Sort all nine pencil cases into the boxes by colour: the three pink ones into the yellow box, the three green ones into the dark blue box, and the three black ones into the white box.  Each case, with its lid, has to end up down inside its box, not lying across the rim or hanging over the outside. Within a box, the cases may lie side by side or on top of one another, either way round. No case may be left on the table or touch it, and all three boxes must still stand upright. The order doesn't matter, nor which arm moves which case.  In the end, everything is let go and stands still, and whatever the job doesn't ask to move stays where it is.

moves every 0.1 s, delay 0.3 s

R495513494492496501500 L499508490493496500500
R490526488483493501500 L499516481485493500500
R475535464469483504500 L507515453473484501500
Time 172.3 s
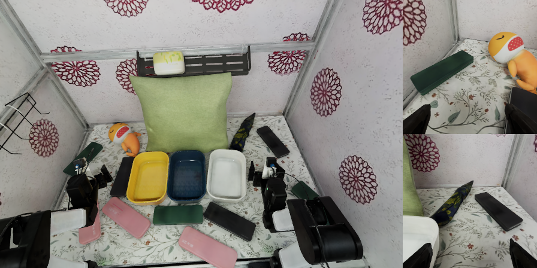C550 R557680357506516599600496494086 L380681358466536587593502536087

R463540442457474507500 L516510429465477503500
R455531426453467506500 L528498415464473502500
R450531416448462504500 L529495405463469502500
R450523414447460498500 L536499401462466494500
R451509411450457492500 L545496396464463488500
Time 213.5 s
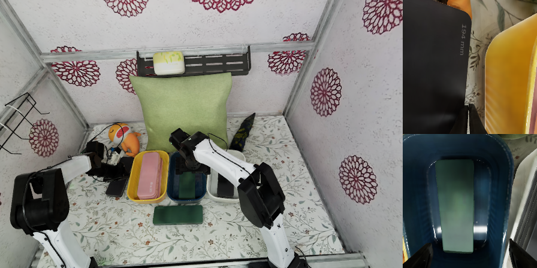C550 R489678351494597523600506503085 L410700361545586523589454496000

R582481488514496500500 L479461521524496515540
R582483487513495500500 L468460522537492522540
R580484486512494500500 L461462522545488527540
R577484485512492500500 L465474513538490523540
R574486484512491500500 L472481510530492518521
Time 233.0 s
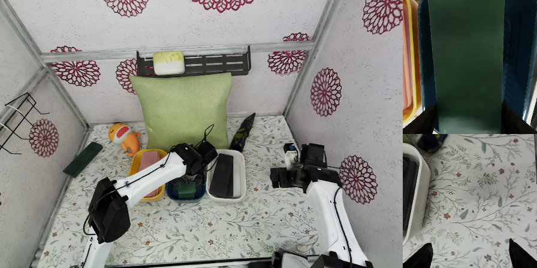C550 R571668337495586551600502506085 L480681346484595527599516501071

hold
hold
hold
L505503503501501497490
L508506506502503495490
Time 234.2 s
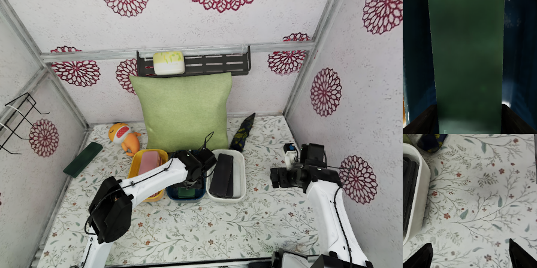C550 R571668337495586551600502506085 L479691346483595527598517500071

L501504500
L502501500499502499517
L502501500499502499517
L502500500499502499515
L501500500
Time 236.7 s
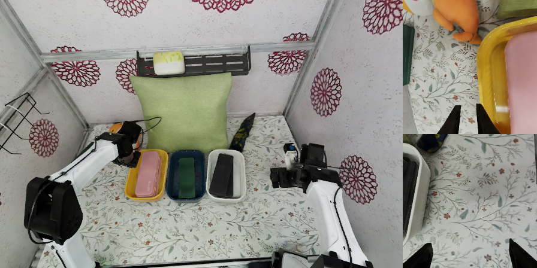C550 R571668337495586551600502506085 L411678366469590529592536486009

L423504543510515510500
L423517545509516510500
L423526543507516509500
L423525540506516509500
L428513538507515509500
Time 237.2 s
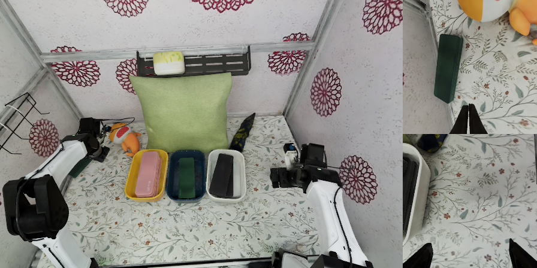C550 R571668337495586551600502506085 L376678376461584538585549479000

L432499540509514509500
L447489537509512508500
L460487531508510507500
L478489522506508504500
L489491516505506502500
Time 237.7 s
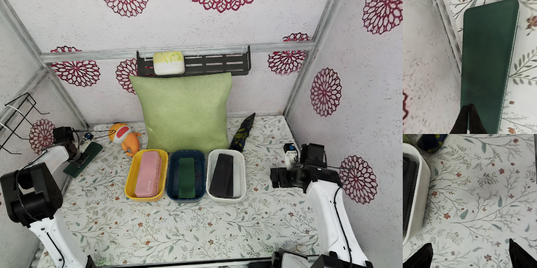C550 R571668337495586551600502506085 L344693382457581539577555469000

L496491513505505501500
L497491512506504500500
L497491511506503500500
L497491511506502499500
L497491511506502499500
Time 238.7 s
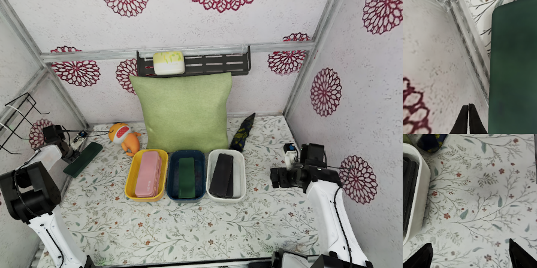C550 R571668337495586551600502506085 L335692387457578545572560465000

hold
hold
hold
hold
L499500502501501501500
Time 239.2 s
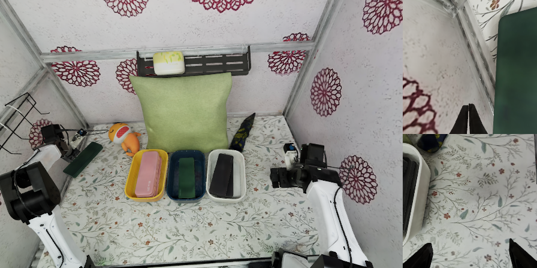C550 R571668337495586551600502506085 L335691388457577548572561466000

L498499505502502502500
L498504507503502502500
L497509507503502502500
L498523505
L500536502
L502539497498500500500
L504536493496500499500
L503521493
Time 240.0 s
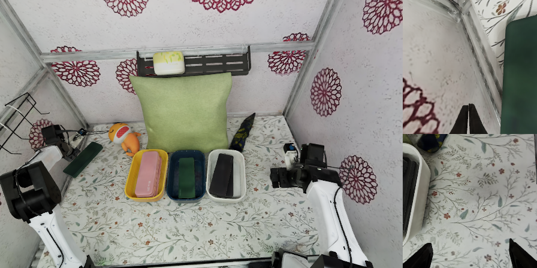C550 R571668337495586551600502506085 L333692391456573552569564468000

L503509495
L502505496
L503505495
L503506495
L503506494
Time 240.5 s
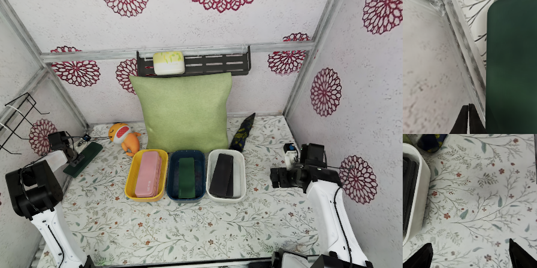C550 R571668337495586551600502506085 L334702391457575550570563466000

L502503495
L502499498
L508495496
L514494494501499501500
L522494488
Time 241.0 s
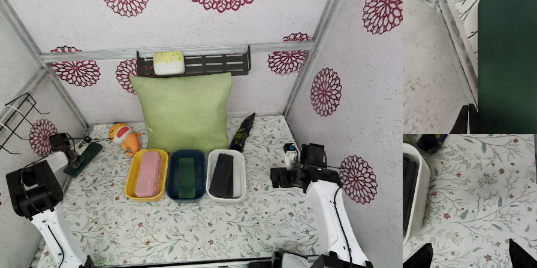C550 R571668337495586551600502506085 L334704389457576549570562465000

L529491487
L534490488
L532488489
L529486490503499500500
L527485489504498500500
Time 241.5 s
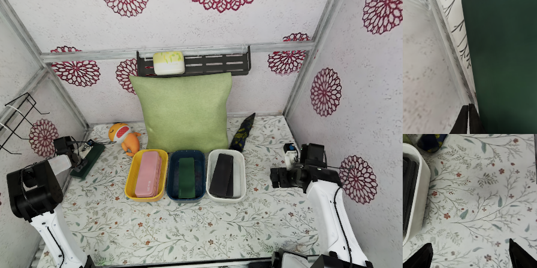C550 R571668337495586551600502506085 L340706385456576548570562464000

L526484489504498500500
L527485489503498500500
L521486493503498500500
L515487495502498499500
L508476495500498499500
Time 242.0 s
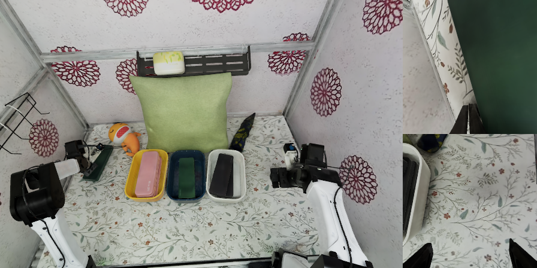C550 R571668337495586551600502506085 L353706379457577547569561463000

L504465493499498499500
L504457494499499498500
L504451499
L512465497496498490500
L520483490489496481500
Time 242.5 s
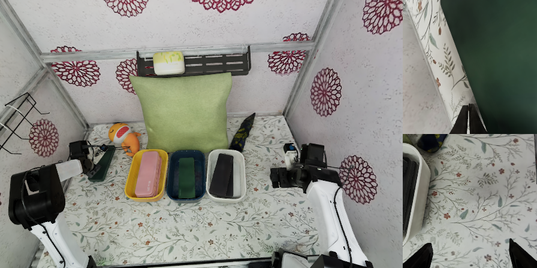C550 R571668337495586551600502506085 L358703376458579545570560461000

L530495484483493469540
L538502479479491459540
L540509481478489455540
L538514480478487453540
L527513483482488462540
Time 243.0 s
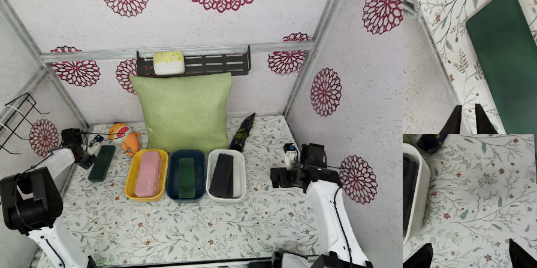C550 R571668337495586551600502506085 L361690378469586541579547461027

L519508489487489471521
L511503493492492482505
L506500498496495491500
L504500497498497495500
L503501497498498496500
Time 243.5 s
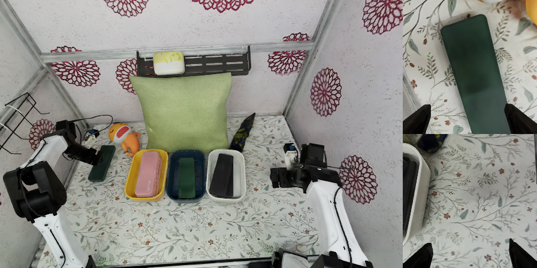C550 R571668337495586551600502506085 L368691378503596527595505469086

L503501497498498496500
L503501497498498496500
L503501497498498497500
L503501497498499497500
L502501497498499497500
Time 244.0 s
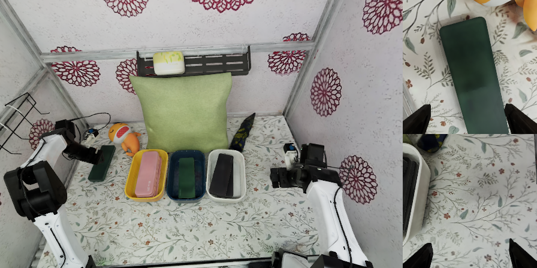C550 R571668337495586551600502506085 L369691378506596526596502471086

L501500498
hold
hold
hold
hold
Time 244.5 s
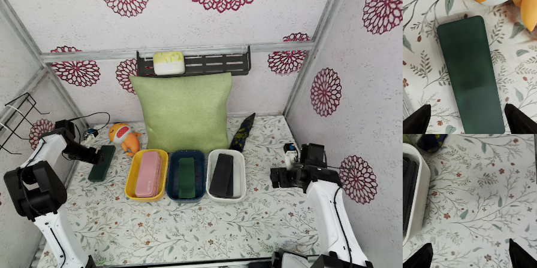C550 R571668337495586551600502506085 L369691378508596525596499472086

hold
hold
L503500500500495497500
L506500500499490494500
L509500501499484490500
L511499501499479488500
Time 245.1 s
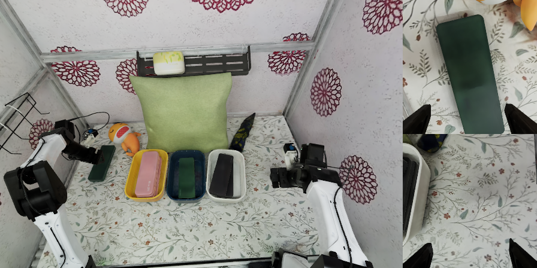C550 R571668337495586551600502506085 L369691378509596525596498473086

L507509503501482491500
L504519504502487495500
L502530502501493498500
L501532503502497499500
L502525501501499500500
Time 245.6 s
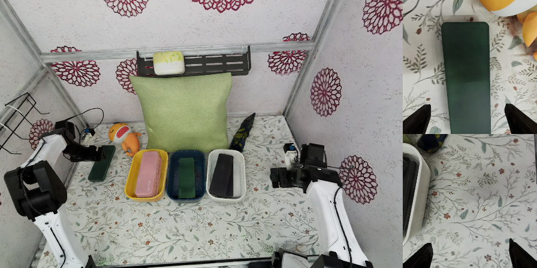C550 R571668337495586551600502506085 L371692379514595526599488492086

L503520497499500499500
L502511497
L502506498
L502505498
L502505497
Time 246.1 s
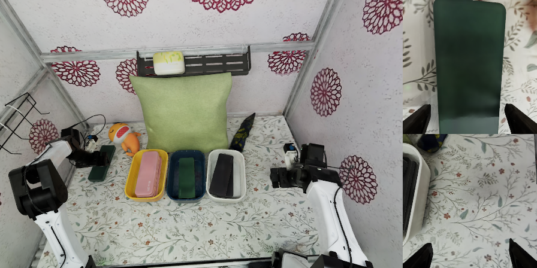C550 R571668337495586551600502506085 L372701378514595526599486496086

L502505497499500500495
L502506497499500500495
L501504498499500500493
L501503499
L501501500500500501460
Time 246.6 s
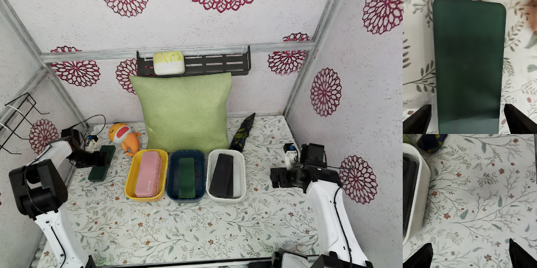C550 R571668337495586551600502506085 L372701378515595526599486496085

L501501500500500501460
L500500497499500500460
L499500495499500500460
L499492488497500500460
L500483481496500499490
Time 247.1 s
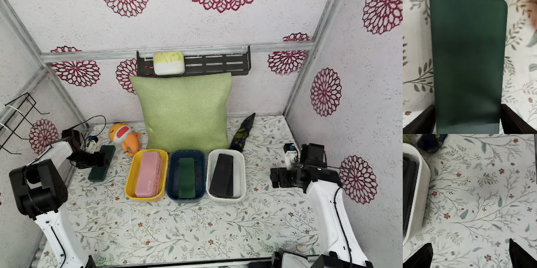C550 R571668337495586551600502506085 L372702378515595526599486496071

L501463478494500499490
L502442477493500498490
L504425485497500500490
L504413496504500502490
L522425494509500504490
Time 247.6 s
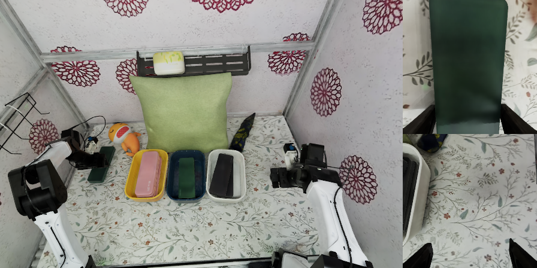C550 R571668337495586551600502506085 L373700375517596522599484497071

L539442490510500505490
L563463478508499504490
L576475475506499503490
L579481474506497503490
L576480476506495503490
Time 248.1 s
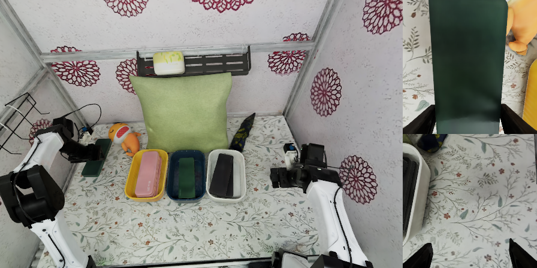C550 R571668337495586551600502506085 L380681371515596523599485497071

L573479480507494502490
L572480482507493502490
L572482484507492501490
L573483484506492501490
L573483487505492501490
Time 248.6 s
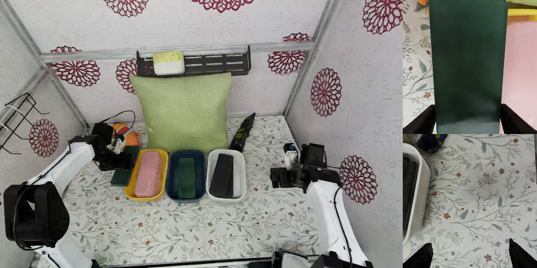C550 R571668337495586551600502506085 L416679359514597521599487493071

L572483489505491501490
L572483494505491501490
L571488497504491501490
L563492499503492501490
L555493501503492500490
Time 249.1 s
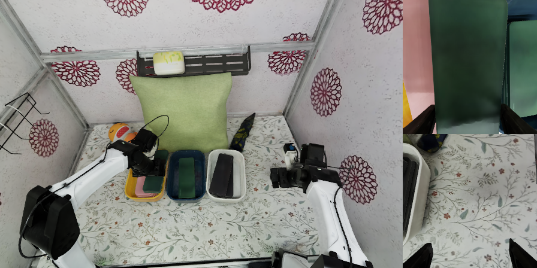C550 R571668337495586551600502506085 L447678352513597522599488492071

L539496505504493499490
L527500508505494499490
L511503509504495500490
L505503509504496500490
L502497509505497500490
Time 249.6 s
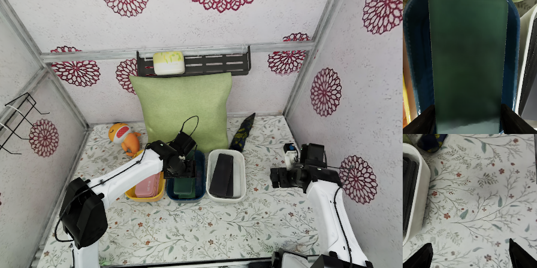C550 R571668337495586551600502506085 L477679350514596523599487495071

L500494507505498500490
L498494505504498501490
L497494504503499502490
L498494504503499502490
L498493504504499502490
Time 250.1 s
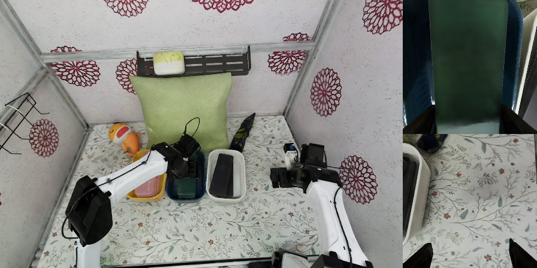C550 R571668337495586551600502506085 L479682351514596524599486498071

L497493504504499502490
L497493505504499502490
L498494504503499501490
L499494503
L500494502
L501494501
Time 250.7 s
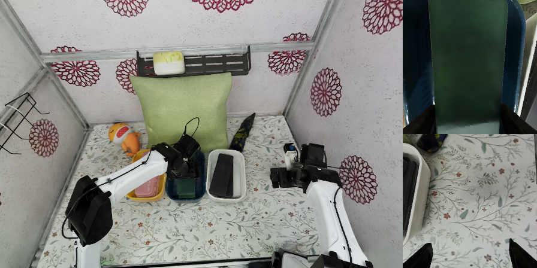C550 R571668337495586551600502506085 L478682352512596525599488499071

L501494501
L501495501
L501495501
L501496500
L501496500
L501497500
L501497500
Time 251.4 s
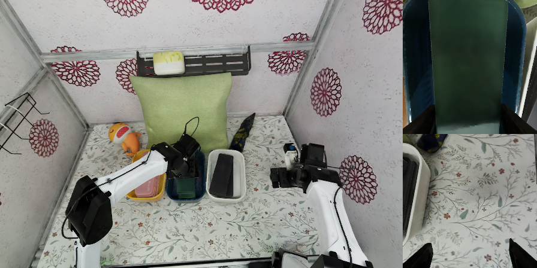C550 R571668337495586551600502506085 L478682352511596527599489499071

L500497500
L500498499
hold
hold
hold
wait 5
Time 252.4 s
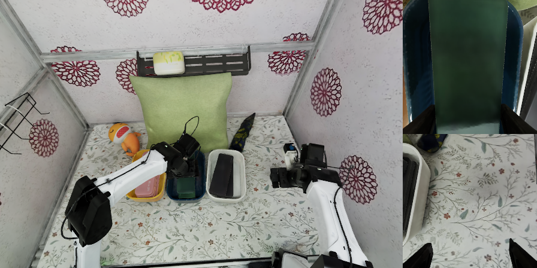C550 R571668337495586551600502506085 L478681353512596527599488499071

hold
L502506502
L503510504501500501490
L504518505
L505526505
L503531503
L500532500499500503490
L499528500498500503490
L498523500498500504490
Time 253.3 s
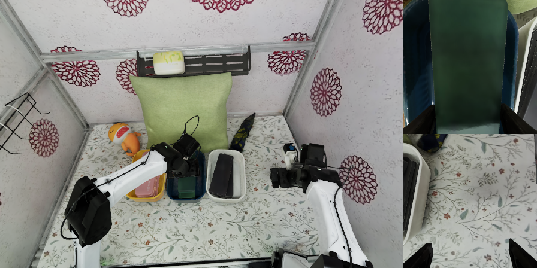C550 R571668337495586551600502506085 L479682353513595529599487499071

L498521501498500504517
L498521500498500504517
L498521500498500504515
L497521499497500504500
L495518497496500505500
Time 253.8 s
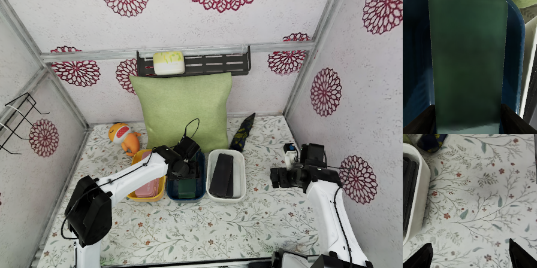C550 R571668337495586551600502506085 L479684353513595529599487499072

L493513495496500506500
L492496494495500506500
L492480494495500506500
L495473499498500504500
L495477502500500502500
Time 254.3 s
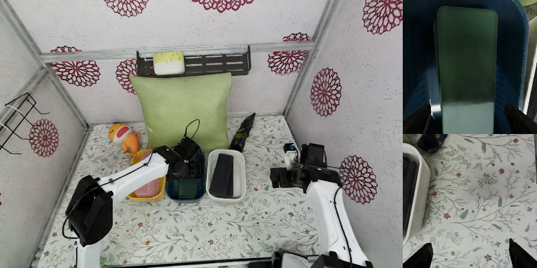C550 R571668337495586551600502506085 L479685352512595527599488499086

L477489498502499502500
L462492496504498502500
L438489490507498502500
L422483492510498502500
L414483490510498503500
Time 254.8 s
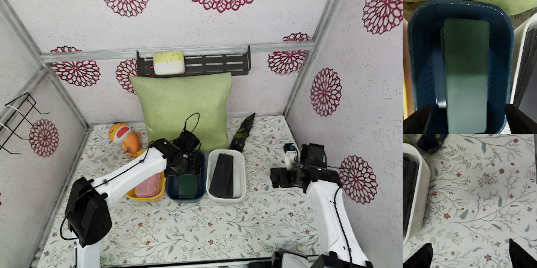C550 R571668337495586551600502506085 L477677351511596527599489499086

L414486489510500503500
L416491486508501504500
L416495484507503504500
L419495483506504504500
L422495483506505503500
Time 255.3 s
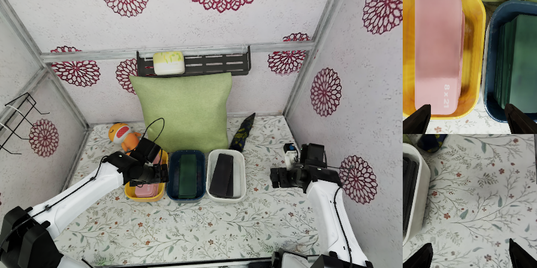C550 R571668337495586551600502506085 L445672342506594535600491505086

L427496484506506503500
L430498484506507503500
L444501488505508504500
L456502491504509504500
L476503496503510504500
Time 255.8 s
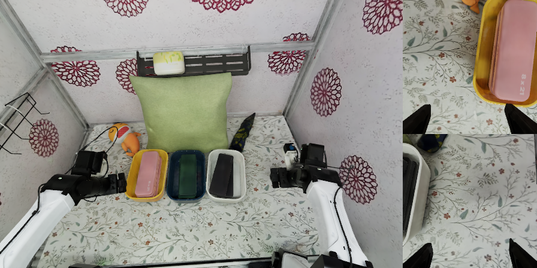C550 R571668337495586551600502506085 L409669333500591542599495511086

L488503499502509503500
L497502501501507502500
L500501503501505501500
L501501503501503500500
L501501503501503499500
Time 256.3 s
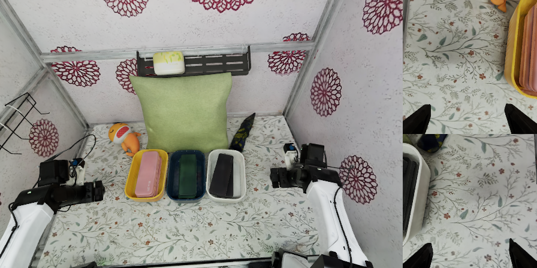C550 R571668337495586551600502506085 L393669328496589545600500509086

L501501503
L501501503
L500501503
L500502502
L500502501
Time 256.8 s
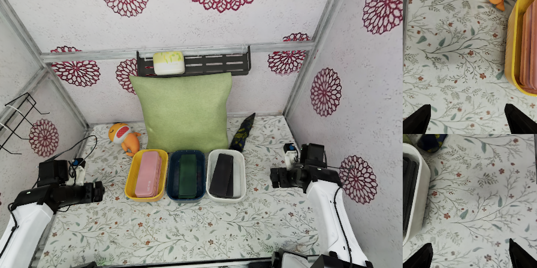C550 R571668337495586551600502506085 L393669328497589545600501506086

L501503500
L500503500
L500503499
hold
hold
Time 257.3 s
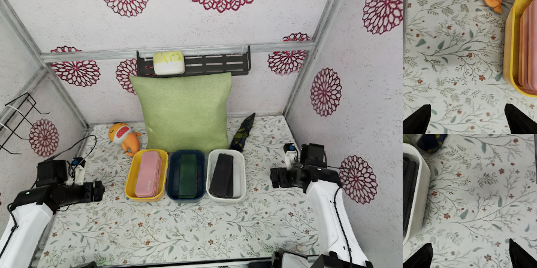C550 R571668337495586551600502506085 L393669329498589546600500504086

hold
hold
hold
hold
hold
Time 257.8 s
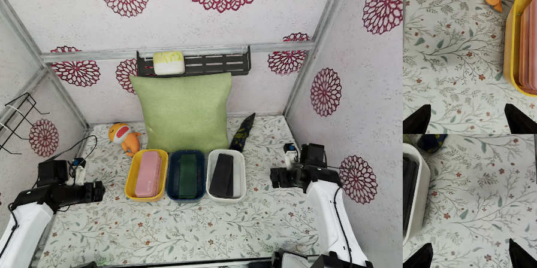C550 R571668337495586551600502506085 L393669329498589546600500504086

hold
hold
hold
hold
hold
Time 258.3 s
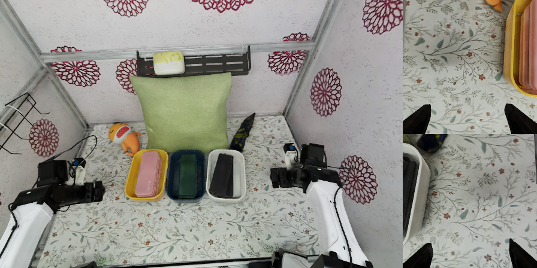C550 R571668337495586551600502506085 L393669329498589546600500504086

hold
hold
hold
hold
hold
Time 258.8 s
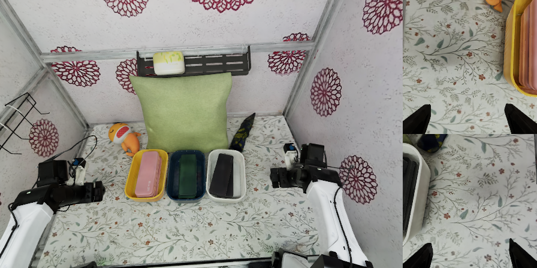C550 R571668337495586551600502506085 L393669329498589546600500504086

done
